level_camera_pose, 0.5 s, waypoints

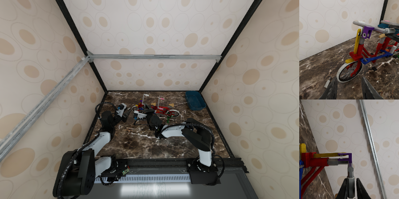R -27 570 423, -32 -10 94, 25 -97 -2, 16. L -163 603 402, 54 19 82, 82 9 -56, 38. Camera 793, 1 76 65, 100 -1 0
R493643356468490594525403498016 L459651350554519582582509444038

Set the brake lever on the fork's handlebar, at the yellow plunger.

R494643354467491594524403499035 L460651350554519582582509444039
